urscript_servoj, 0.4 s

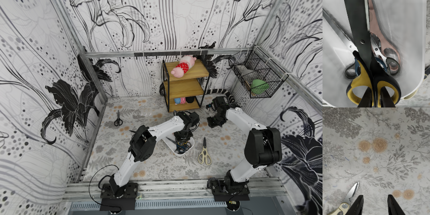R joints 4 95 71 -52 1 -11, 349 -282 117, 25 -1 -97, 26 -96 8, 37. L joints -55 129 114 -71 6 -73, 249 -76 88, -2 -10 -99, 31 -95 9, 11. Camera -128 55 874, 65 0 -76, -2 -100 -3
servoj([0.0771, 1.6579, 1.2455, -0.9162, 0.0253, -0.1929]) # right
rq_move(149) # right
servoj([-0.9568, 2.2560, 1.9895, -1.2319, 0.1078, -1.2762]) # left
rq_move(225) # left

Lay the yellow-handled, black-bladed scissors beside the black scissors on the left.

rq_move(152) # right
servoj([-0.9619, 2.2079, 1.9984, -1.2691, 0.0835, -1.2945]) # left
rq_move(255) # left
